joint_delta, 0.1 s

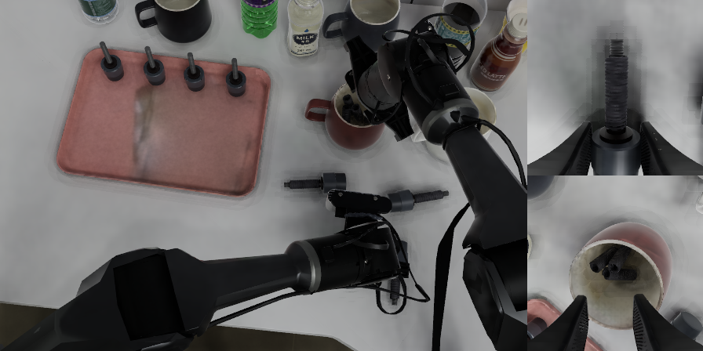R joints 21 119 -97 -2 55 76, 450 -120 123, 28 11 -95, -76 -58 -29, 29. L joints -65 137 -108 11 63 -71, 230 -123 16, 13 0 -99, -1 -100 -1, 32. Camera 21 -26 950, 34 4 -94, 12 -99 0

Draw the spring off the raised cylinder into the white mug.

R500500500500500500501 L485404623572400564487
